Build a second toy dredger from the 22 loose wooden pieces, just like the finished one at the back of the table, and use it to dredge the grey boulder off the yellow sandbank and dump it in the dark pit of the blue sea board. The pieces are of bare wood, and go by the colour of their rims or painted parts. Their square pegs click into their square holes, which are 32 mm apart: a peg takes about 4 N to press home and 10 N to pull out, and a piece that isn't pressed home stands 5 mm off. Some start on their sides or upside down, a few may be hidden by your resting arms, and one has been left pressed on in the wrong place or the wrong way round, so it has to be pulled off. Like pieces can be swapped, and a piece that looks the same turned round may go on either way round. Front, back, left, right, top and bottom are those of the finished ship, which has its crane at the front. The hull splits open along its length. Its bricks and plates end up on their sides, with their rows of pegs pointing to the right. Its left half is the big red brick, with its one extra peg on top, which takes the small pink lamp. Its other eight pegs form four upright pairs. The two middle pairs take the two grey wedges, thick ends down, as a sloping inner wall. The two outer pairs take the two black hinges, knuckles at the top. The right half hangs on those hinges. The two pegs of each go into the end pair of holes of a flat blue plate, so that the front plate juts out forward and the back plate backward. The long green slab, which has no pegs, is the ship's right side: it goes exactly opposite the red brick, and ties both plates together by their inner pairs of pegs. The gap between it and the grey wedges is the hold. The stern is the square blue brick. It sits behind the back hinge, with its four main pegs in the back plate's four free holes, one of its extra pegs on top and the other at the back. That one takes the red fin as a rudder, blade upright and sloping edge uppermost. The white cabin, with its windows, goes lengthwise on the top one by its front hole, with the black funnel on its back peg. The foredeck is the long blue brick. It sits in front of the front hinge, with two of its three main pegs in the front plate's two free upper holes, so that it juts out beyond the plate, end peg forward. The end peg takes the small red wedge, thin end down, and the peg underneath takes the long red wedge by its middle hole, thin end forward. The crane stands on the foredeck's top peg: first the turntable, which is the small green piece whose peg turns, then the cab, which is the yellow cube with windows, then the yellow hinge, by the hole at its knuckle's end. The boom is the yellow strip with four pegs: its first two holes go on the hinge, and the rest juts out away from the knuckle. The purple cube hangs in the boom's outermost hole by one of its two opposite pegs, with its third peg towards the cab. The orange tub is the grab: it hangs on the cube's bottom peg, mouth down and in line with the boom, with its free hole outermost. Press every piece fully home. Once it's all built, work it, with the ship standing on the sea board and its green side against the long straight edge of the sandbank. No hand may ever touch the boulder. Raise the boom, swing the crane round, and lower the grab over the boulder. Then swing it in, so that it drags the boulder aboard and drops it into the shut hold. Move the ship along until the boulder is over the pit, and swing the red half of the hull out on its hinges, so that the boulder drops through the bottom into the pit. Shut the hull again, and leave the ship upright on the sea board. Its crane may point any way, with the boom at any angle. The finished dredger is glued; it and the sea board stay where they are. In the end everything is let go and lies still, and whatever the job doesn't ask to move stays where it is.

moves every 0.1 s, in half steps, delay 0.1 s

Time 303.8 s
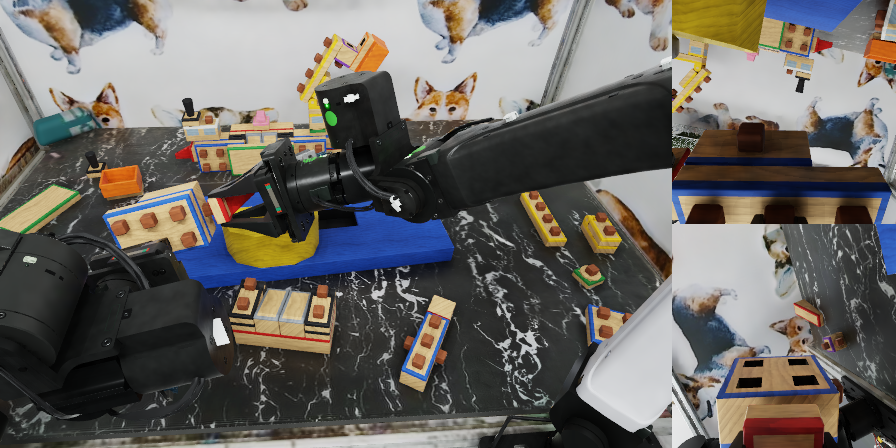C541 R465580349405531507528592472031 L452583336491529595403519485013

R494494494 L508498500
R501492496 L508498500500500494490
R507490496 L508496500500500494490
R513488498 L508496500500500494490
R518488498 L508498500500500494490
R523486500 L508496500500500494490
R521486495 L508496500500500494490
R520490494 L508498500
